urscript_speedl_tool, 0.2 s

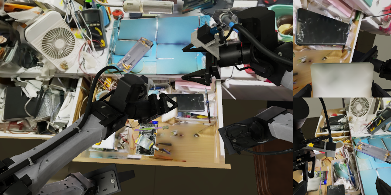R 53 494 272, -93 36 9, 12 8 99, 91. L -14 614 167, 70 69 16, 68 -72 15, 79. Camera 702, -12 94 32, 99 13 0

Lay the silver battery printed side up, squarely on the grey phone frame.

speedl(in_tool([0.034, -0.016, 0.019, 0.01, 0.38, 0.04]), a=5) # right
rq_move(0) # right
speedl(in_tool([0.057, 0.077, -0.074, -0.43, -0.05, -0.11]), a=5) # left
rq_move(150) # left
